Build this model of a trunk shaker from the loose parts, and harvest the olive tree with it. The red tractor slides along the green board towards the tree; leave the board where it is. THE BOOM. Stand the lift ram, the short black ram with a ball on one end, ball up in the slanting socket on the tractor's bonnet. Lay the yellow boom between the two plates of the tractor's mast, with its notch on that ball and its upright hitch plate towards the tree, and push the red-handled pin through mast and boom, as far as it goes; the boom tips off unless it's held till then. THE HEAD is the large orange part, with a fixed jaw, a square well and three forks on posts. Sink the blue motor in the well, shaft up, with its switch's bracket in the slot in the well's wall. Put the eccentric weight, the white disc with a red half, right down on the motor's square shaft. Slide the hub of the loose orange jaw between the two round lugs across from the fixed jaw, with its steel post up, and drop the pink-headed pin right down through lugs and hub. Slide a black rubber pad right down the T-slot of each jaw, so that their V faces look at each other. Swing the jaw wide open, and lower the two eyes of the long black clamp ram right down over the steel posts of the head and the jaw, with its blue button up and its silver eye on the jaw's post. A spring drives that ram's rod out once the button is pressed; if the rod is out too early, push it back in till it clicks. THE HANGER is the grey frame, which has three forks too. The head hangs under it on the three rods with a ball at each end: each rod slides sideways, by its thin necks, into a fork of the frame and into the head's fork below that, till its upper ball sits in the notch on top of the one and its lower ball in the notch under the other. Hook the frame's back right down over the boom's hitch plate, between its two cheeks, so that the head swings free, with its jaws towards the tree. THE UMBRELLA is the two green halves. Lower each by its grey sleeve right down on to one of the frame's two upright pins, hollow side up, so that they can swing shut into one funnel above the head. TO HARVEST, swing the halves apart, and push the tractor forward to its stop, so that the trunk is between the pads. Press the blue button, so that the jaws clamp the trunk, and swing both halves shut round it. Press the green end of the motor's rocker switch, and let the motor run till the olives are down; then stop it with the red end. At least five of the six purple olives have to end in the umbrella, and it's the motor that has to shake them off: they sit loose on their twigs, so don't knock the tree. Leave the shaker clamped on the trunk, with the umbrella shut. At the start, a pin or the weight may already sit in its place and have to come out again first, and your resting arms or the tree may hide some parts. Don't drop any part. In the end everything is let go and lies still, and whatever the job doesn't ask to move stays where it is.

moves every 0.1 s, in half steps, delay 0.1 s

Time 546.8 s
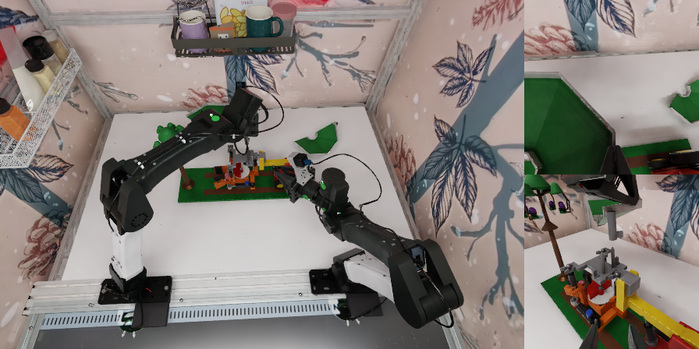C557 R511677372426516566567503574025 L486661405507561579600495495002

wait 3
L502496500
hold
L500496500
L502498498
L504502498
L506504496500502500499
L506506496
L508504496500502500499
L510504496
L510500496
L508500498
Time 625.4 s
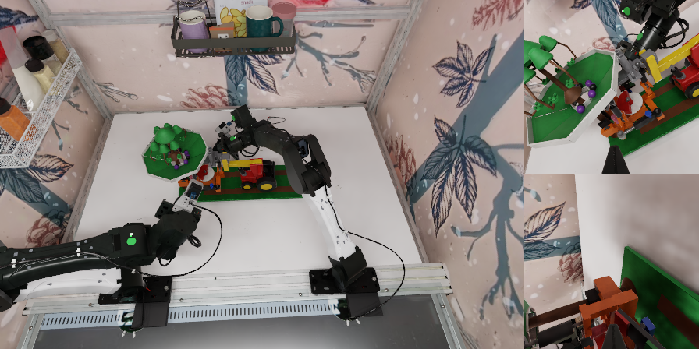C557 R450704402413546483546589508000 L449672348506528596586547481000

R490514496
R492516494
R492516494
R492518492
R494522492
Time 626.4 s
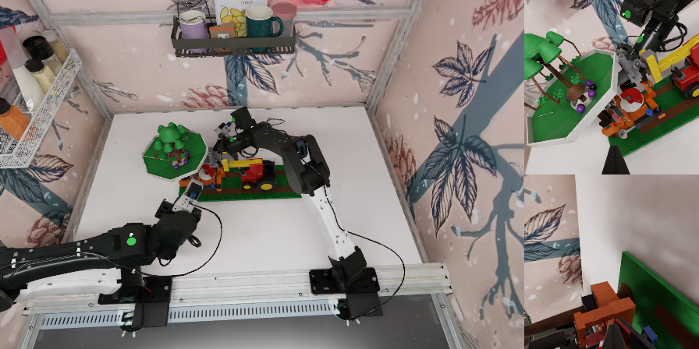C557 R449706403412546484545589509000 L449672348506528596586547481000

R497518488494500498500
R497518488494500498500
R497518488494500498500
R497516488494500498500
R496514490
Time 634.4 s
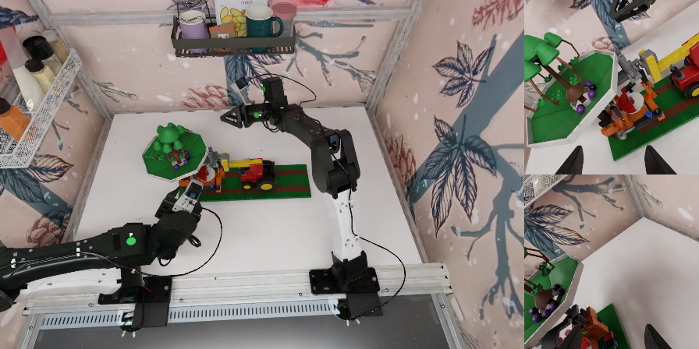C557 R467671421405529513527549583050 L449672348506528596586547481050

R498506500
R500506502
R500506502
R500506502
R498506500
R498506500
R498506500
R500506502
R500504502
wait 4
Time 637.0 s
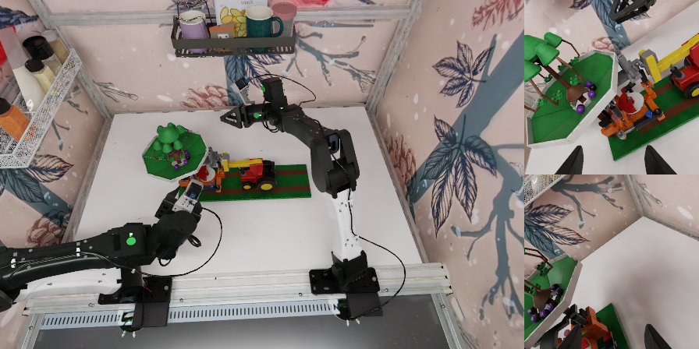C557 R466672421405529513527549583050 L449672348506528596586547481050

hold
hold
hold
hold
hold
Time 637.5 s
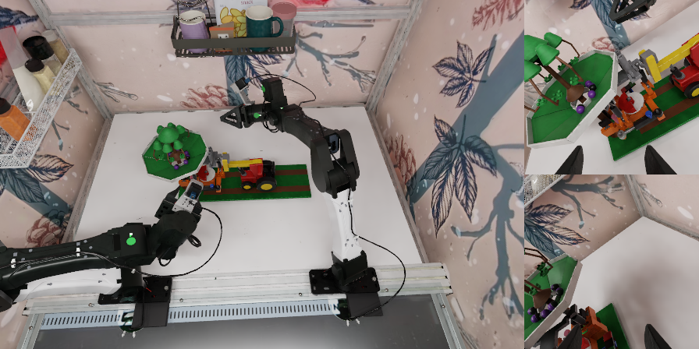C557 R466672421405529513527549583050 L449672348506528596586547481050

done
